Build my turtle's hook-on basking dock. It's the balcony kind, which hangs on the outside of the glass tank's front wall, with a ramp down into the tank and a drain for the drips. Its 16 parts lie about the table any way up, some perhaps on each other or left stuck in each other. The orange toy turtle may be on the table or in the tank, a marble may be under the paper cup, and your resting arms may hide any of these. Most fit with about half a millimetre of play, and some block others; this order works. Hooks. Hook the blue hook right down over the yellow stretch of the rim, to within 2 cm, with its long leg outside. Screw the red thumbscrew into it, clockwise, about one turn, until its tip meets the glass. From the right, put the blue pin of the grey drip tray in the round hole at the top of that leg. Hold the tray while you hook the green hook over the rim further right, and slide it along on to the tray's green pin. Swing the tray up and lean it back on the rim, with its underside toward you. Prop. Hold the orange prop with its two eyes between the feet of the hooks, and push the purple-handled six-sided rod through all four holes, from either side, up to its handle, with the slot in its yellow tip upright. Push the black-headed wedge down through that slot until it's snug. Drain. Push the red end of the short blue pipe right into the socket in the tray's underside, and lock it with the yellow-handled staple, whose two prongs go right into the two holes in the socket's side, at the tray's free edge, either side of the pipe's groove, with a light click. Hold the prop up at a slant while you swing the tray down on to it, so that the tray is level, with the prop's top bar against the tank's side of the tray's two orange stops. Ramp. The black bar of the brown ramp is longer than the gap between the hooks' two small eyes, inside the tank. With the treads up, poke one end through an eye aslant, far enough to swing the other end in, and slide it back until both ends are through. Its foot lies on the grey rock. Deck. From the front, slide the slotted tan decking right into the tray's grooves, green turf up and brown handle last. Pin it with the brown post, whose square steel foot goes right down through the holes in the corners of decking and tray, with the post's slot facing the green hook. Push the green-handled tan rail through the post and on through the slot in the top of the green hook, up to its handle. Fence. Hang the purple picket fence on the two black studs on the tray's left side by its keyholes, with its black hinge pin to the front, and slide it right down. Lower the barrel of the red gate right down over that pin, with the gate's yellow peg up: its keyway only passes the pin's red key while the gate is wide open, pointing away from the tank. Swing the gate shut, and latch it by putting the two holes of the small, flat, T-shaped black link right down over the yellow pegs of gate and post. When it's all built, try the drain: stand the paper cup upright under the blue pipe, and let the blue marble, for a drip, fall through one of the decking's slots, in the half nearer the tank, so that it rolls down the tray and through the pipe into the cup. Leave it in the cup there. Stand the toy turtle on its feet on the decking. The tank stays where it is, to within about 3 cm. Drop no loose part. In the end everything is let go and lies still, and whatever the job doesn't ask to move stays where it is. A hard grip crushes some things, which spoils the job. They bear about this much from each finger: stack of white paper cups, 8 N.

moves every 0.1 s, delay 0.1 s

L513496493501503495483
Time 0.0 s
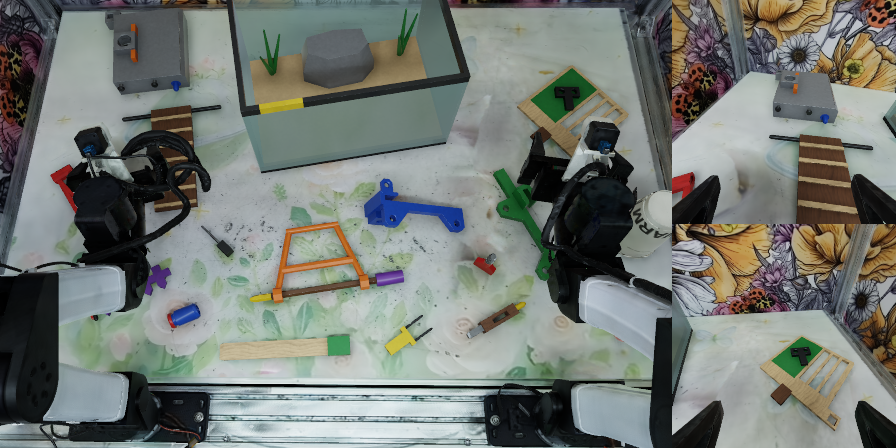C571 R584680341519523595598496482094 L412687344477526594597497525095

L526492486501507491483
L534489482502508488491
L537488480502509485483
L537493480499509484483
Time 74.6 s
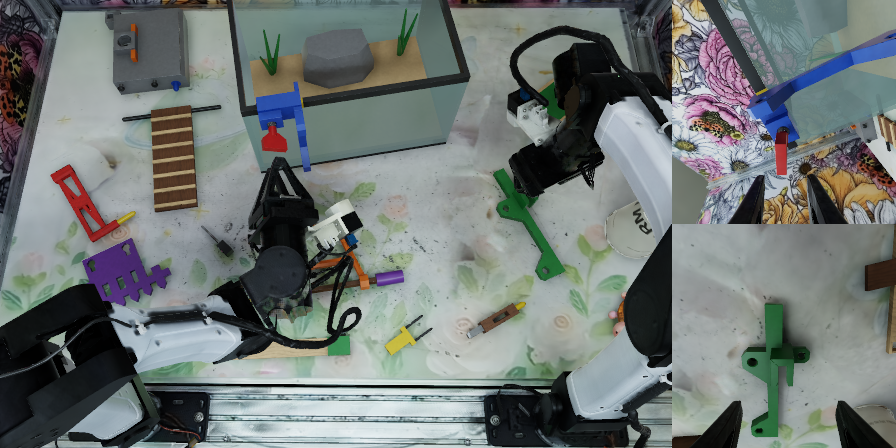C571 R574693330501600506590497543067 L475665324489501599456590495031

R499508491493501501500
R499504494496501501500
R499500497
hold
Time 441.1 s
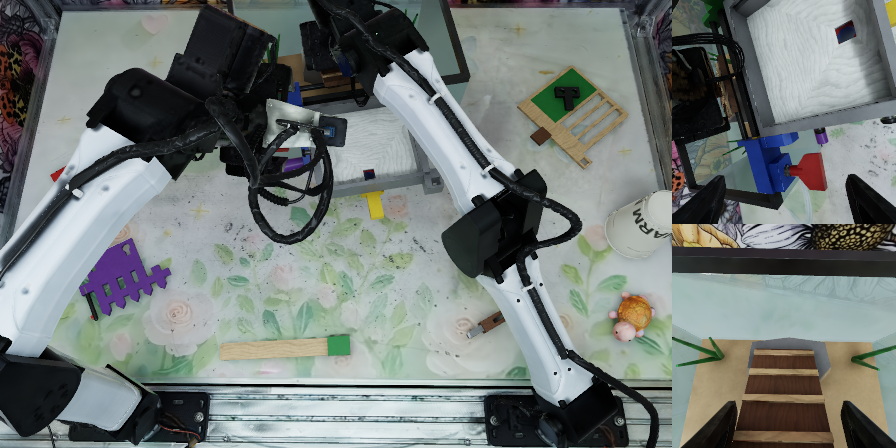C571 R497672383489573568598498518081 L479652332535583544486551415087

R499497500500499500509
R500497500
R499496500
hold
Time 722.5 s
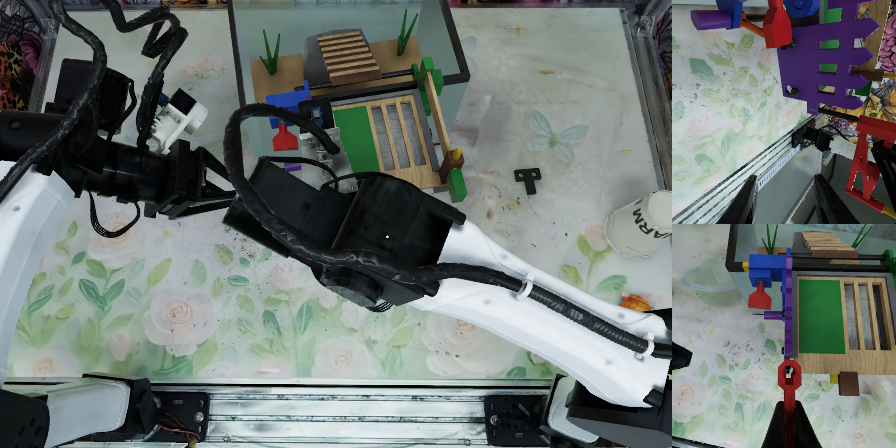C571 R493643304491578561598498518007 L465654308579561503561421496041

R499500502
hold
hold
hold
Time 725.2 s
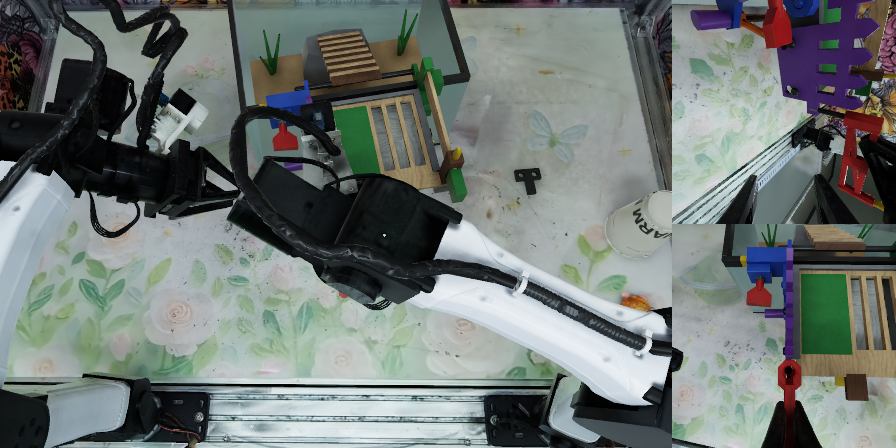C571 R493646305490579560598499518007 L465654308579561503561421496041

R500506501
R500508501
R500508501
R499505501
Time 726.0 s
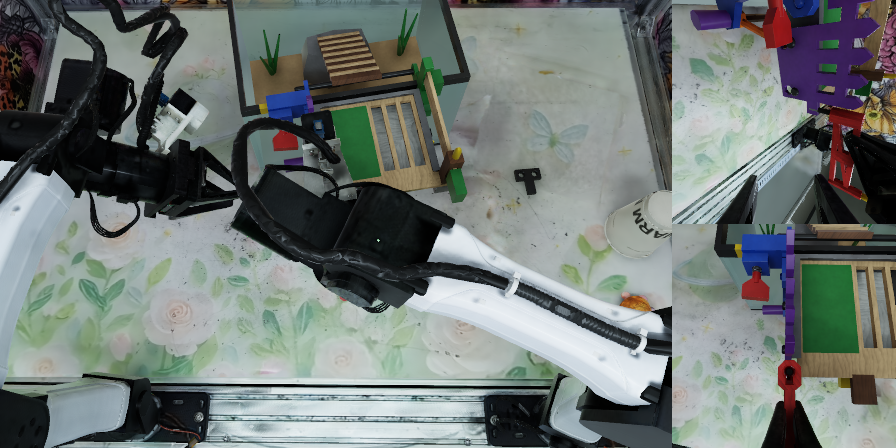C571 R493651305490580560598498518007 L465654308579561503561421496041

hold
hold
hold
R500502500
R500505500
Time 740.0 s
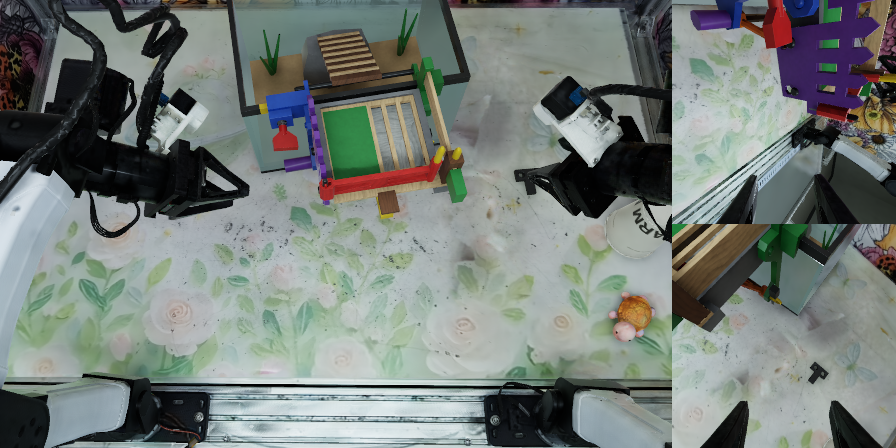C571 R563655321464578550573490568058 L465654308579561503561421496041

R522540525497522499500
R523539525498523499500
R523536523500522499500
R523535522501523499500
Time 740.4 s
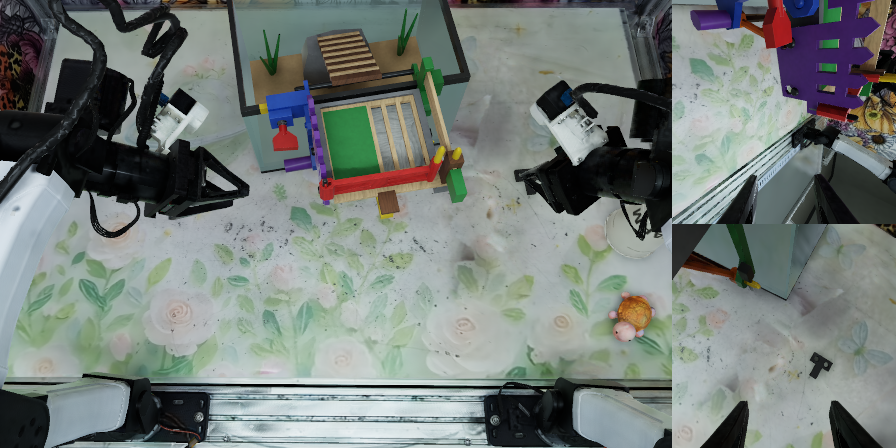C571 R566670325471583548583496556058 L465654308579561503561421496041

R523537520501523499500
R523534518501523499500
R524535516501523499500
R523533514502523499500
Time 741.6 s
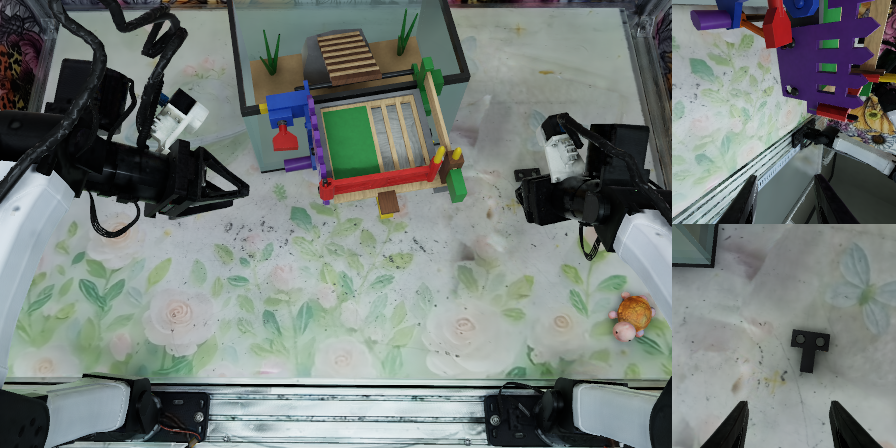C571 R574697328488586549598502521058 L465654308579561503561421496041

R514508504503510497500
R514509503503510497500
R514509502502510498500
R513507502502509498500
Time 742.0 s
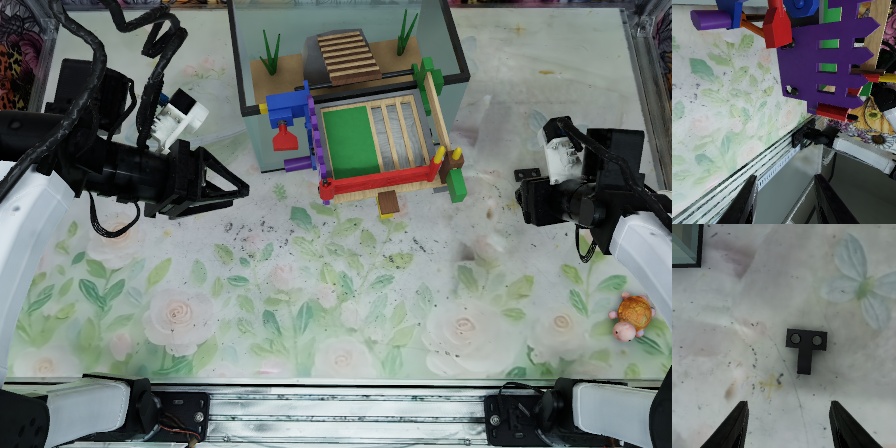C571 R575699328490586549599502516058 L465654308579561503561421496041

R512503503503508497500
R512501503503507497500
R511501503503506497500
R511500502503505497500
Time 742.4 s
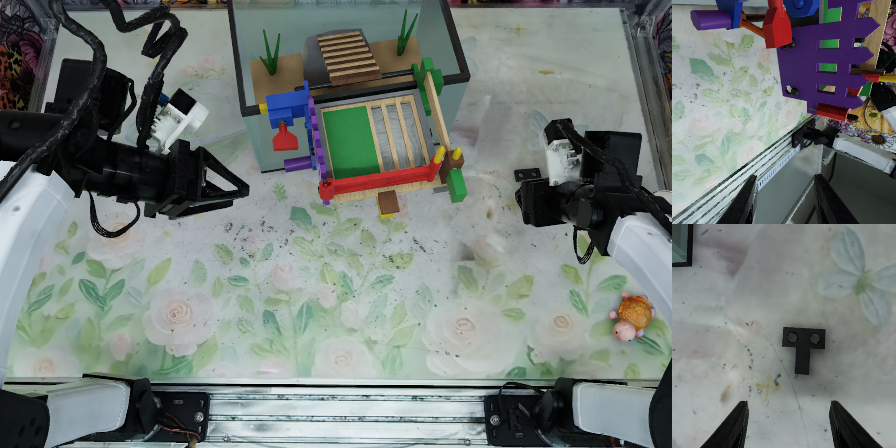C571 R576700328491586549599503514058 L465654308579561503561421496041

R510501502503505497500
R509500502502505498500
R507498502502504498500
R504497503
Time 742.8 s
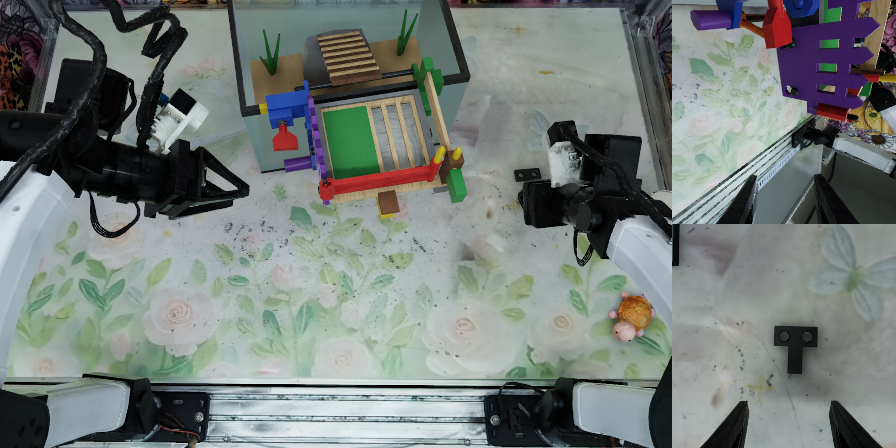C571 R578701328494586551599500510058 L465654308579561503561421496041

R502498501
hold
hold
R499498500
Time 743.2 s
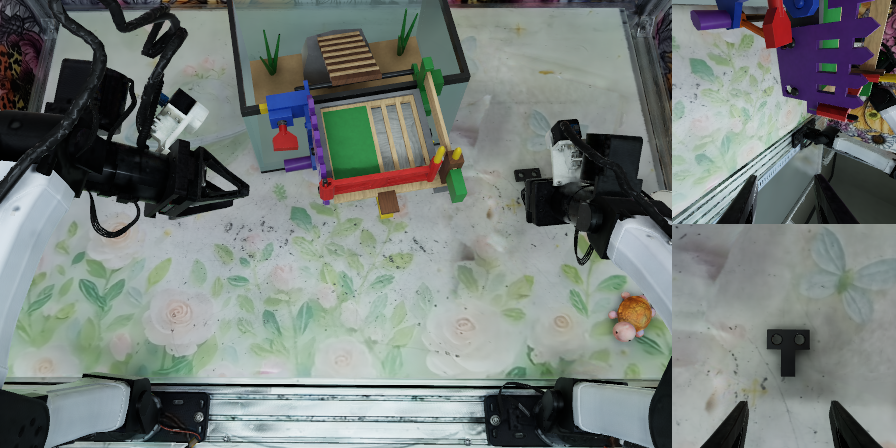C571 R578701328496586551600499509058 L465654308579561503561421496041

R499498500
R499498500
hold
hold
hold
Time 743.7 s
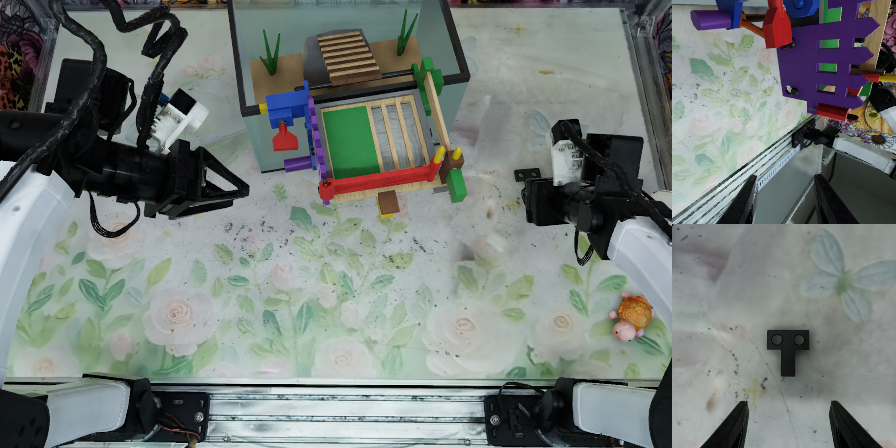C571 R578700328496585552600499509058 L465654308579561503561421496041

hold
R499508505499499501484
R499515509498500501484
R499520512498500500491
R499516512
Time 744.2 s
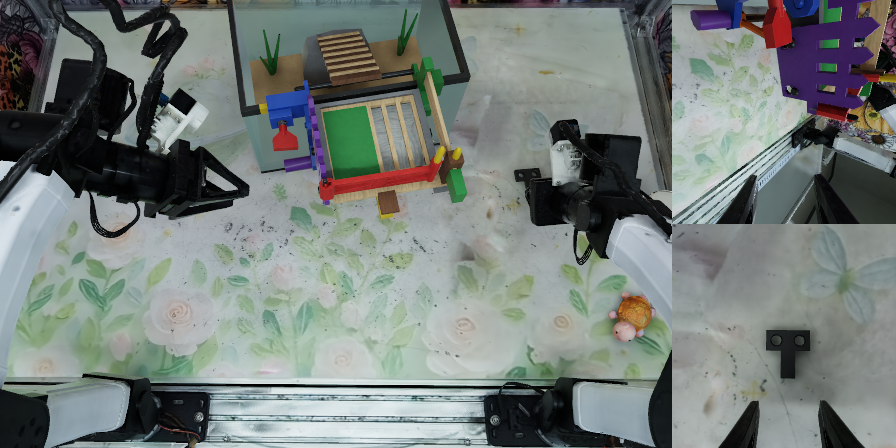C571 R579704329496587549600500509043 L465654308579561503561421496041

R500510514
R500507515
R500508514
R499508514
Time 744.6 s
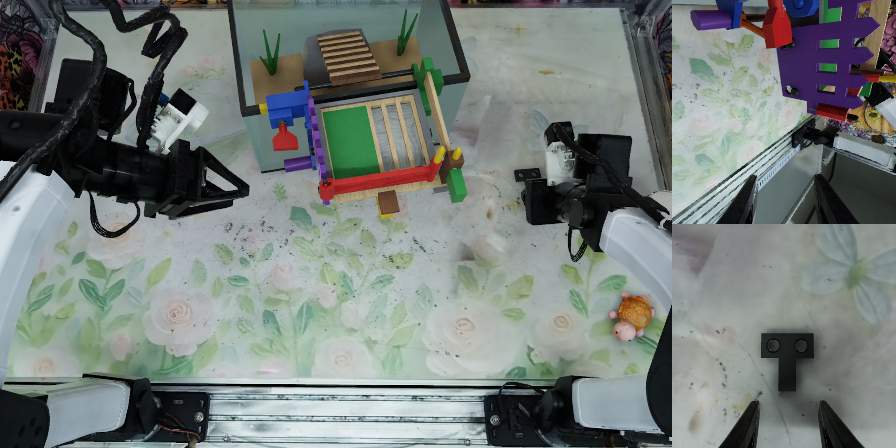C571 R579708331496587549600500508043 L465654308579561503561421496041

R499505512
R499505512
R499506512
R498508513
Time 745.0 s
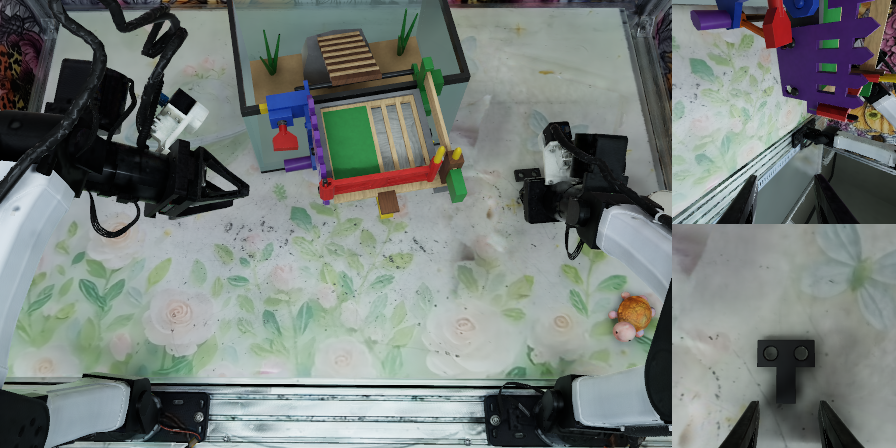C571 R579709332496587549600500508043 L465654308579561503561421496041

R498506511
R498503510
R499500509
R499500508
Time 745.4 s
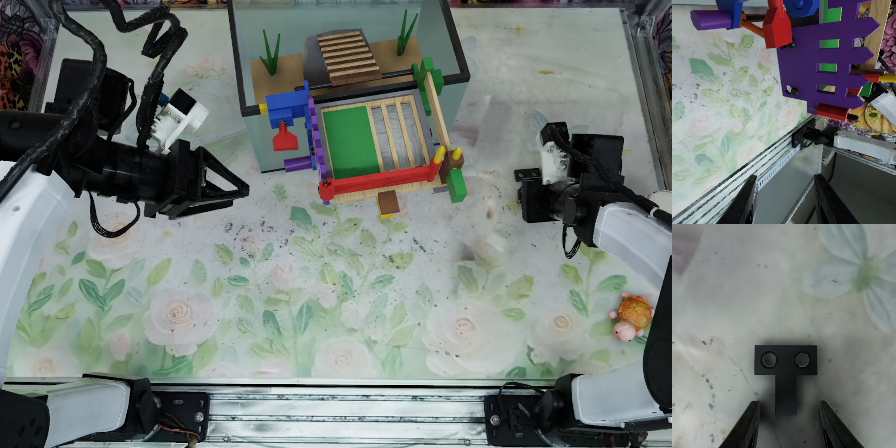C571 R579711333496587550600500508043 L465654308579561503561421496041

R499500508
R499500508
R499501506
R499501503
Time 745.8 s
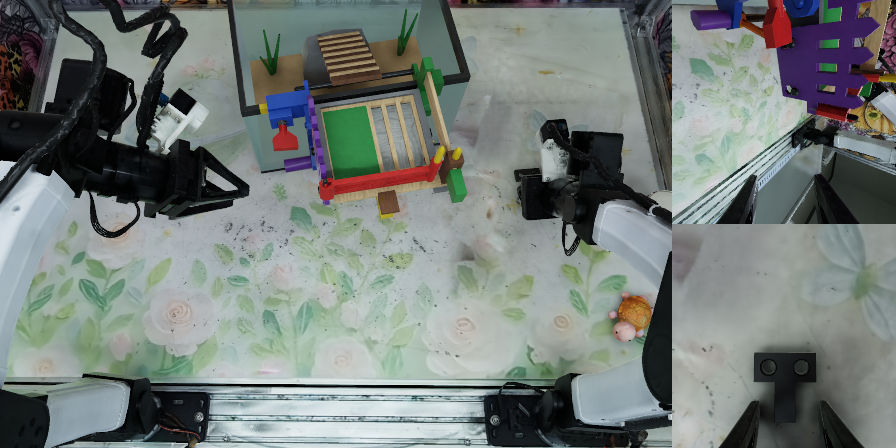C571 R579711335496586550600500508043 L465654308579561503561421496041

hold
hold
hold
R500501500499500500460
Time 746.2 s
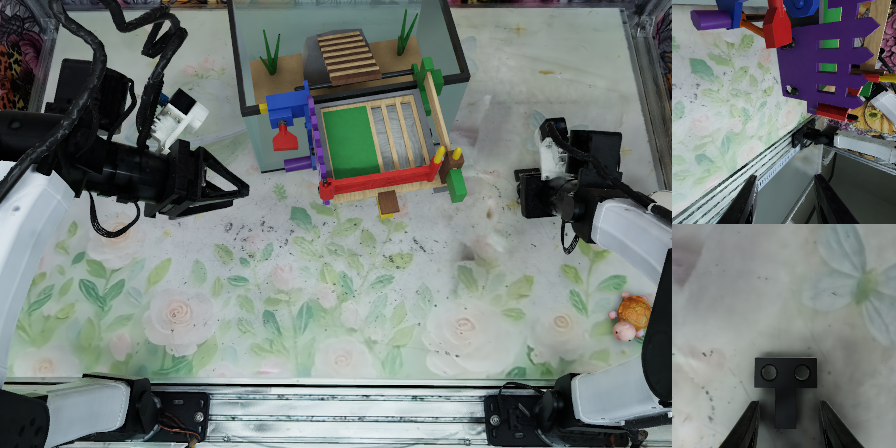C571 R579711335496586551600500508043 L465654308579561503561421496041

R499500500499500500460
R500500500499500500480
R500500499499500501488
R500500499499500501488
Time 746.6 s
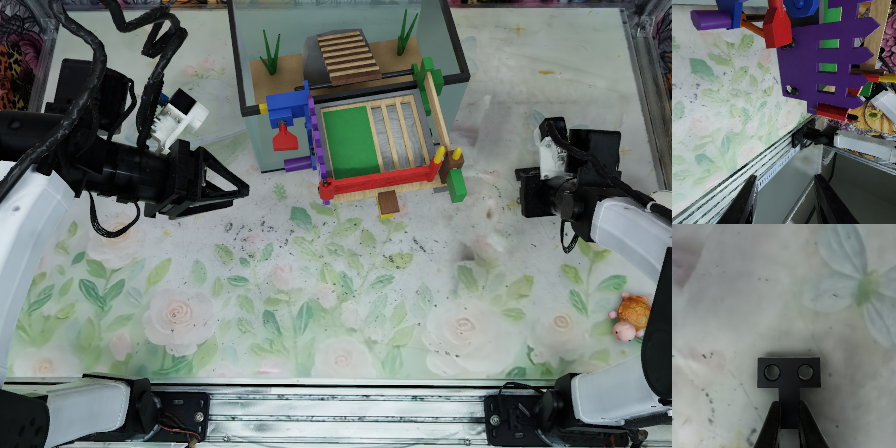C571 R579711335496586550600500509013 L465654308579561503561421496041

R500500499499500501488
R500491499
R501481499
R501466499
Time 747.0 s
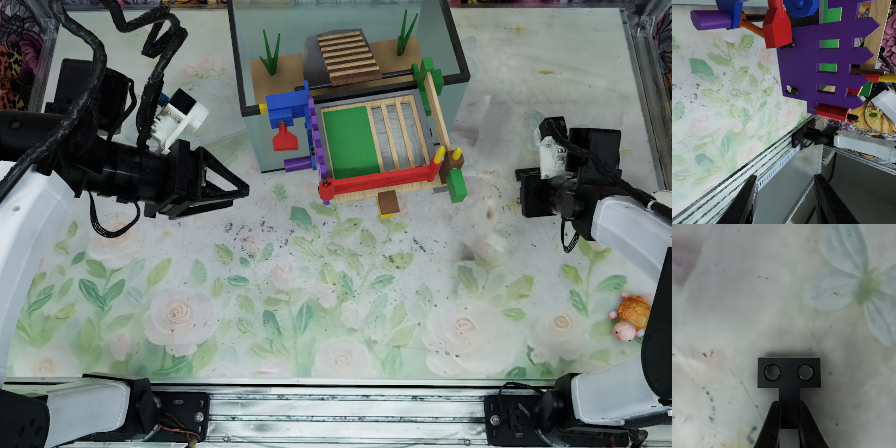C571 R578710335496587548600500509013 L465654308579561503561421496041

R501453499
R500460498
R500477496
R500495492
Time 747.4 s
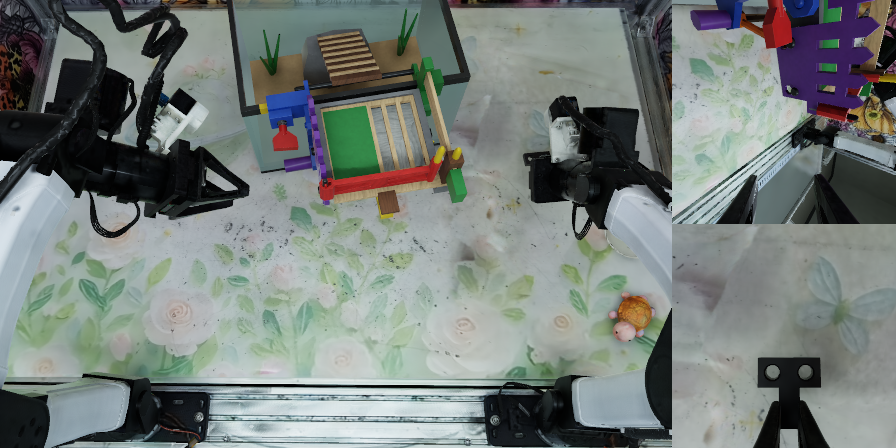C571 R579698337496586551600499508013 L465654308579561503561421496041

R501501492
R501499495
R501498497
R500497498
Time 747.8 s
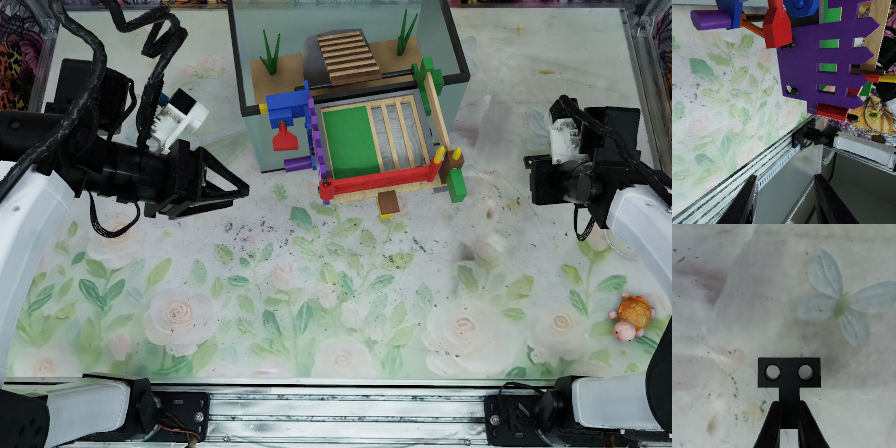C571 R579699335496587549600500508013 L465654308579561503561421496041

R500497499
R499498499
hold
hold
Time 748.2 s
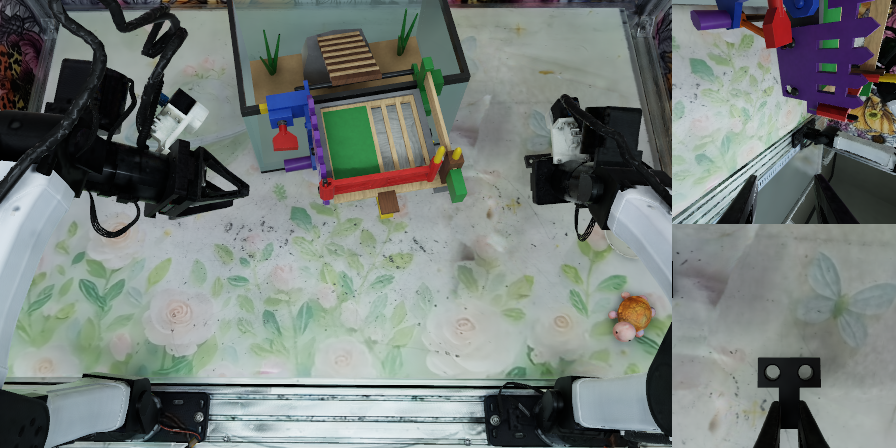C571 R579698335496587550600500508013 L465654308579561503561421496041

hold
hold
hold
hold
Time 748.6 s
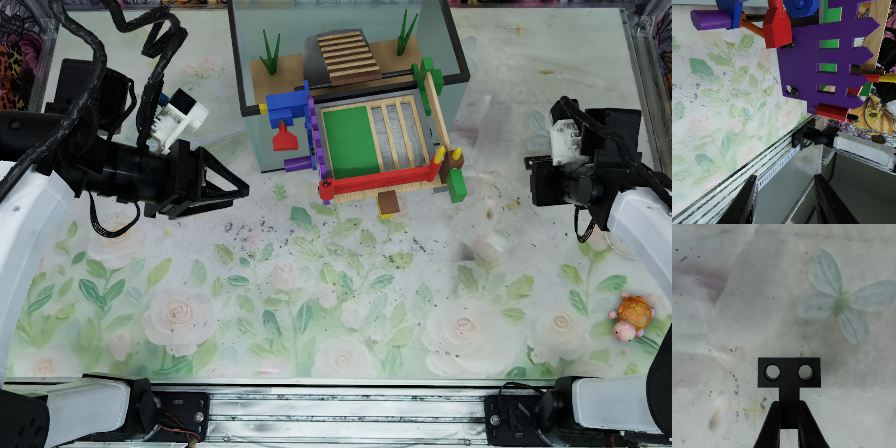C571 R578699334496587549600500508013 L465654308579561503561421496041

hold
R494487496 L508494499504502500500
R487474491 L515487498509504501500
R482463487500499500490 L520481498512506501500
R480459486 L522476500516506501500
R481458486498500499490 L522474503517505501500
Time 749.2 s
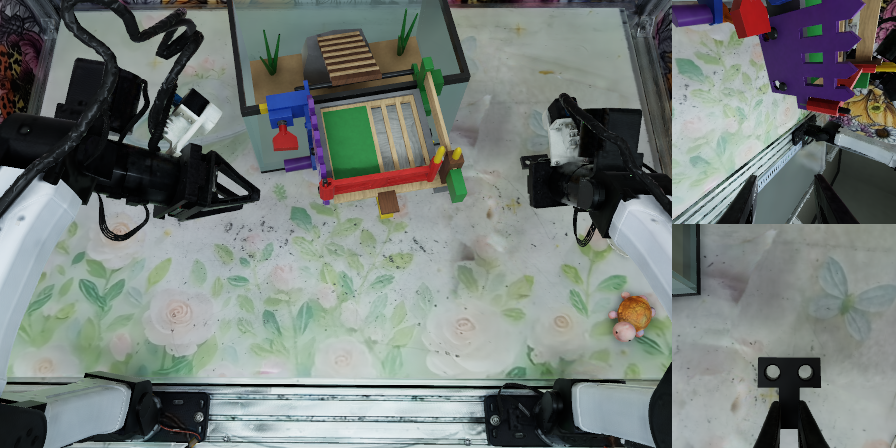C571 R573689332493586551599501511013 L470650306579561502561422487041

R484461484496500499490 L522475504517505501500
R484463482496501498490 L522475504517504499500
R485463481496501498490 L521476505518504498500
R485463480496501498490 L522476505518503497500
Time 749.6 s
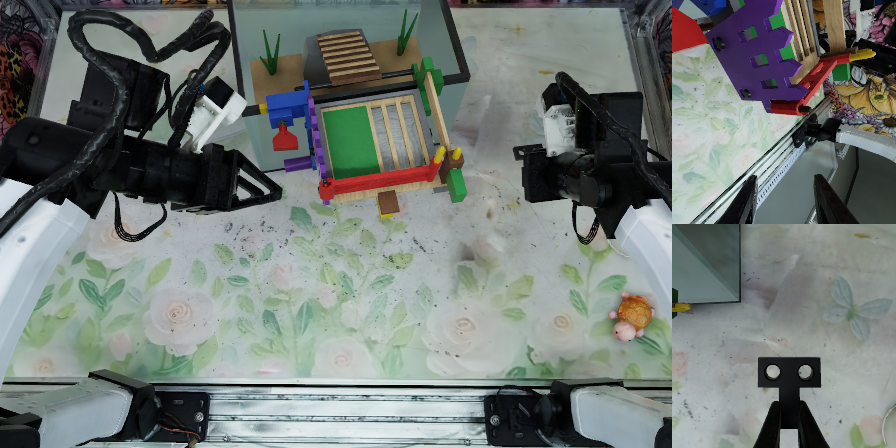C571 R566677328492586551599501513013 L477645304579561505559425471041

R486462480496501498490 L523477506519504497500
R486462481496502498490 L524479507519504496500
R486463480496502498490 L524481508519503495500
R486463480497502498490 L524484507519503494500
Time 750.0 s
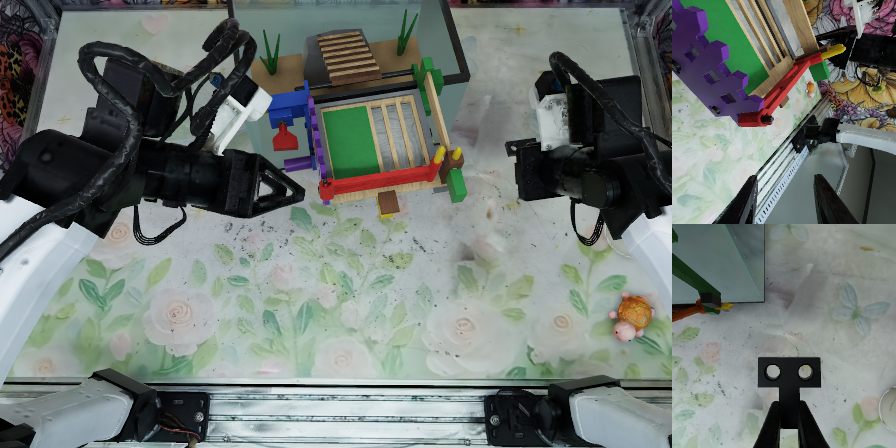C571 R559664324490586550599502515013 L485640303582557508554428457041

R487463479497502497490 L524488506519503494500
R488463480497502497490 L525492506518503494500
R488462480497502497490 L526493508518503493500
R489464481497502497490 L526493508519503492500
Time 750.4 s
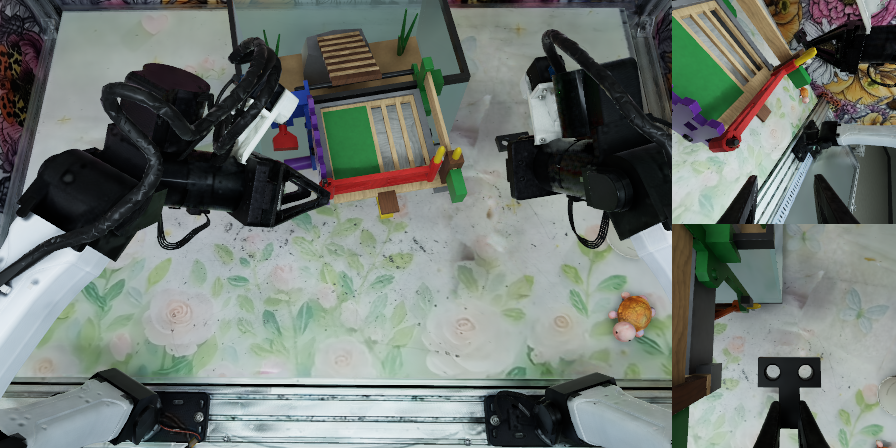C571 R552650319489585551598502517014 L492640302585552510548432444041

R489468482496502497490 L526493508519503491500
R487472483496503496490 L527491507520503490500
R484474484496503496490 L529489507520504489500
R486478485496503495490 L527488507519503489500
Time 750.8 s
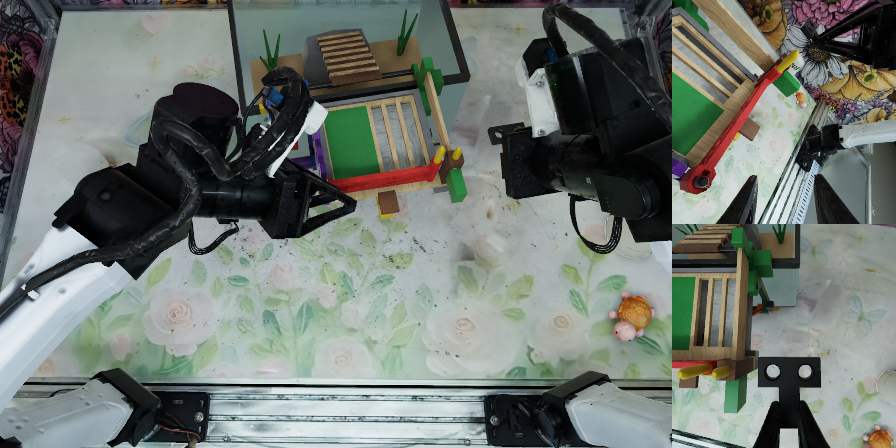C571 R545637314487585551598503519014 L500642301589545511540438433041

R484487490496503495490 L518486508516501491500
R484495493496504495490 L511488509512499493500
R483501496497504495490 L505489509508499495500
R485502499498504496490 L504492507506499496500
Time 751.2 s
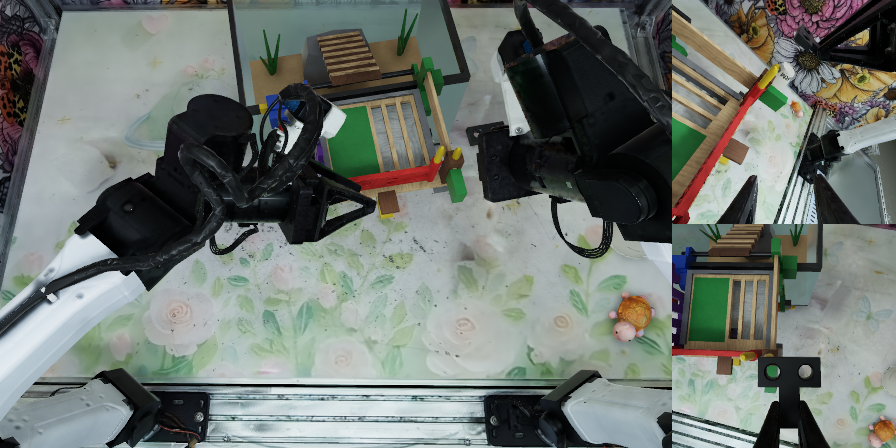C571 R537633311487586549598503521014 L504640301591539513535442427041

R491500501499505496490 L503494505505499497500
R495502503500505496490 L503494504504499497500
R497505504500504496490 L502496504503499498500
R497508504500503496490 L501497502
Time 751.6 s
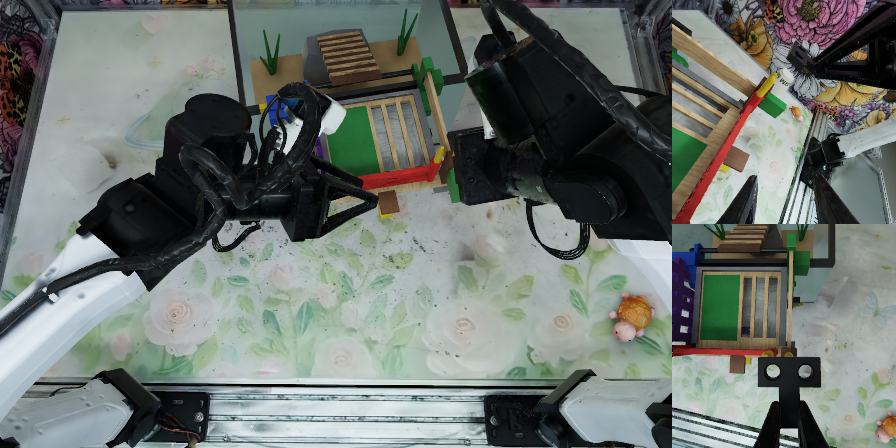C571 R533633310488586549598503519013 L504639302592537514534443425041

R497511505500503496490 L501498501
R496512505500502496490
R495511506501502496490
R495507507502502497490
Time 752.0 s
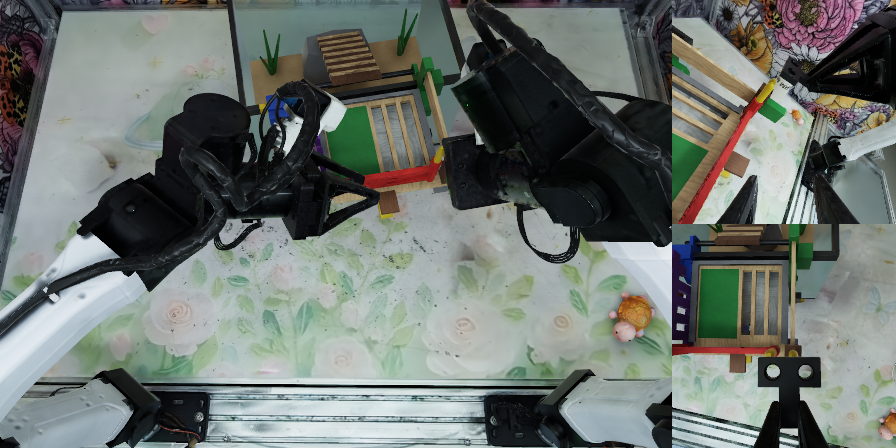C571 R532636309489588547598502518014 L505638303592536515534444424041

R497505507502502497490
R499503507502502498490
R500502507502502497490
R500502506502502497490
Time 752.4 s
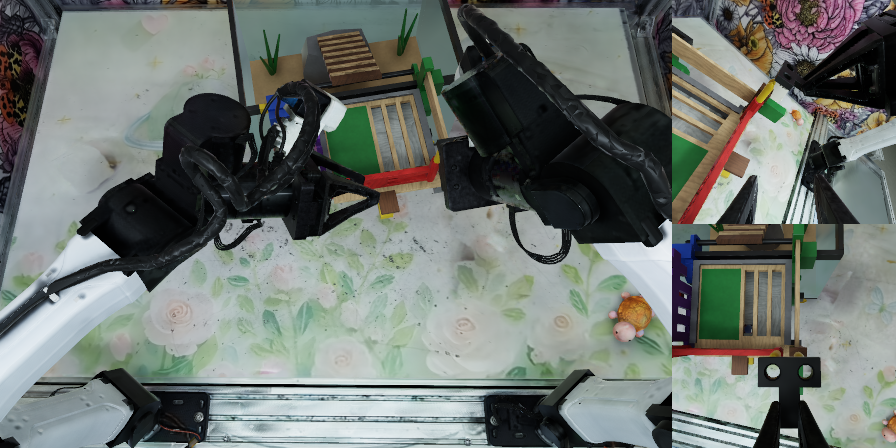C571 R531636310489587548598503518014 L505638303592536515534444425041

R500502506502502497490
R500502506502502497490
R500502505501501497490
R500503504
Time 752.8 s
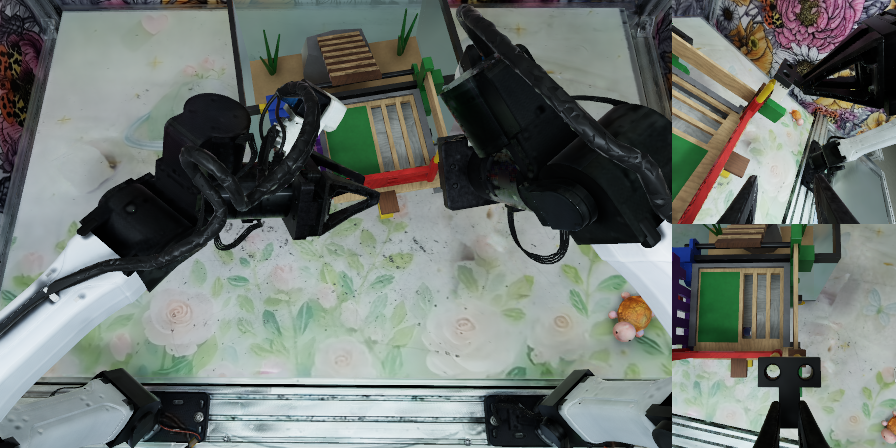C571 R531636310491587549599501517014 L505638303592536515534444425041

R500502503
hold
hold
hold
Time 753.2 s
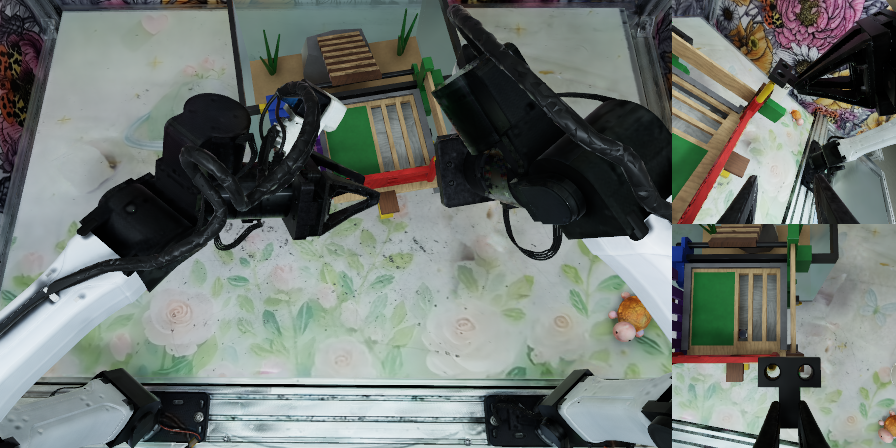C571 R531637311492587549599499516014 L505639303592536515534444425041

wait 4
R499501500
R498505501501500500490
R498505500
R499505500
R500502499
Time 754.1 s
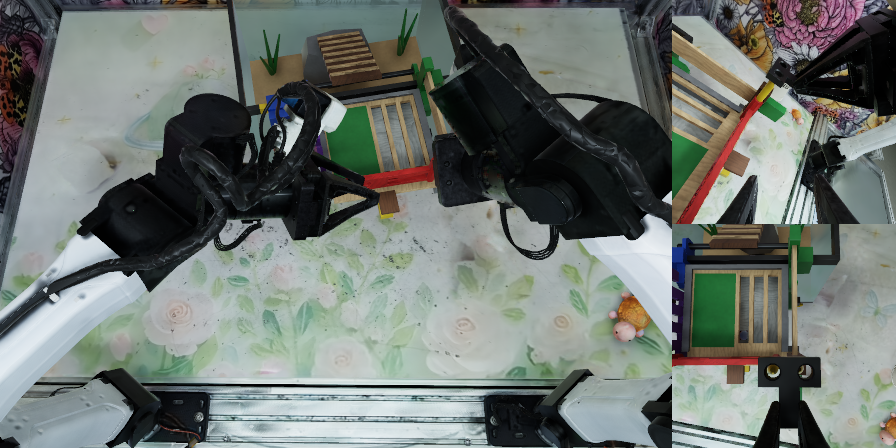C571 R531638312492587549599499517014 L505639303592536515534444425041

hold
R501502499
R501502499
R501502499
hold
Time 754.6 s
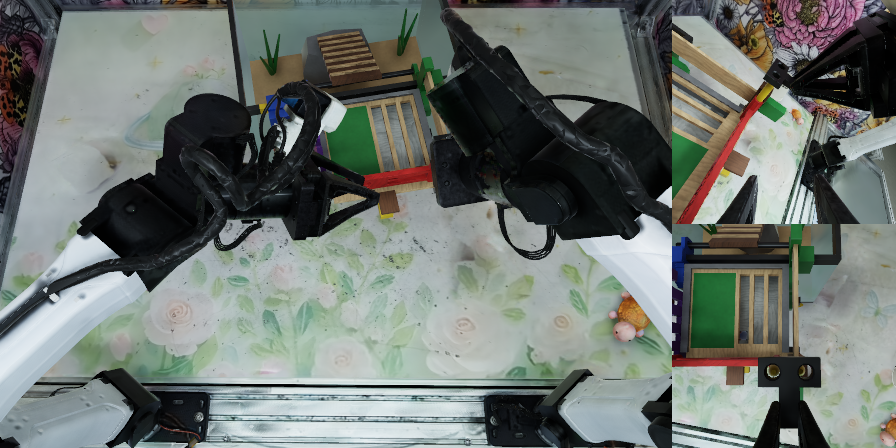C571 R530639312493587549599499517014 L505639303592536515534444425041

R501498498
R501498499
R501499499
hold
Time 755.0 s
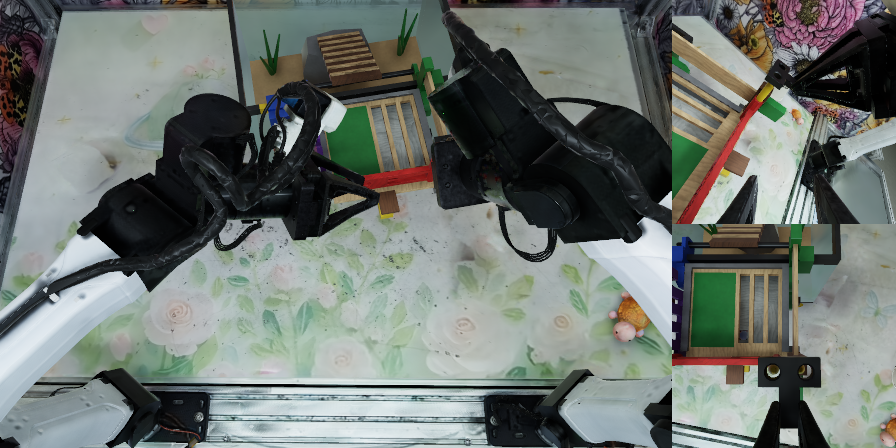C571 R531638311492586550599499517014 L505639303592536515534444425041

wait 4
R500502500
R500503500
R500503500
R500501500
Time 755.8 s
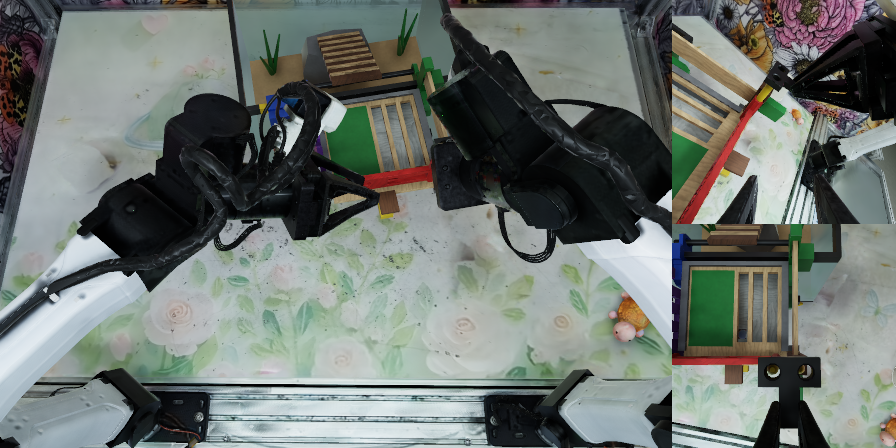C571 R531640311493587549599499517014 L505639303592536515534444425041

R500500500
R500500500
R500501500
hold
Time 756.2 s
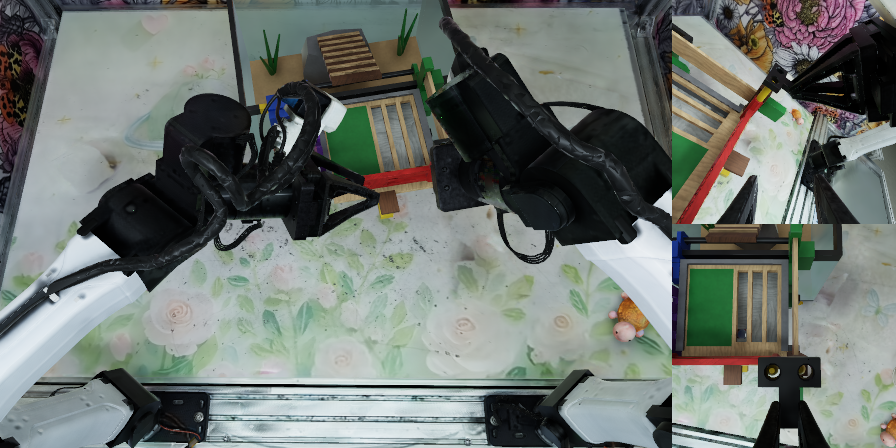C571 R531640311493587549599499517014 L505639303592536515534444425041

hold
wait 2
R501500500
R500501500
R500502500
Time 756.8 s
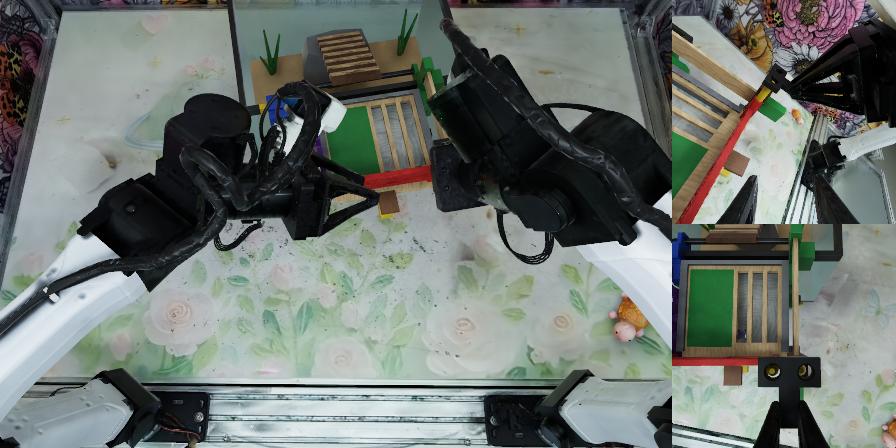C571 R531640311492586550599499517014 L505639303592536515534444425041

hold
hold
hold
hold
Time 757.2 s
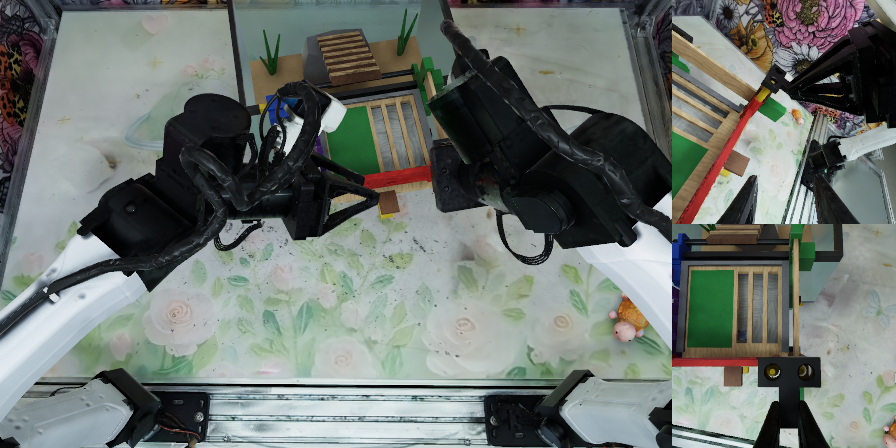C571 R531640312492586550599499517014 L505639303592536515534444425041

hold
R499501499
R498501499
R498501499
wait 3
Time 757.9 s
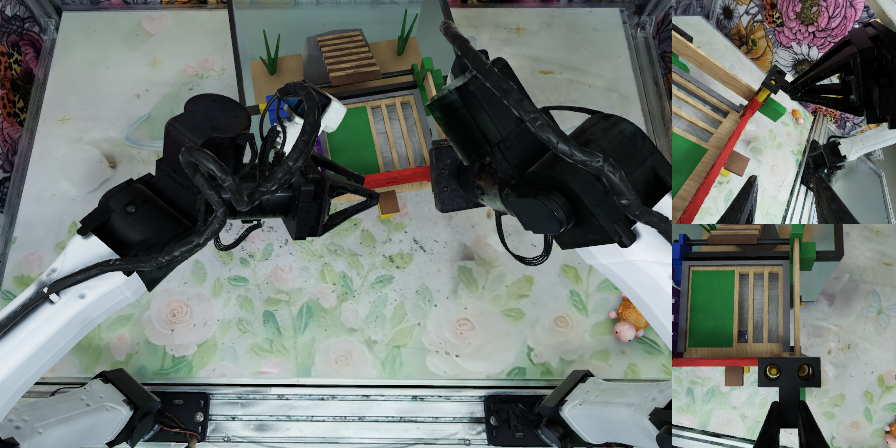C571 R530640311492586550599499516014 L505639303592536515534444425041

hold
R499500499
hold
R499501499
R499502500
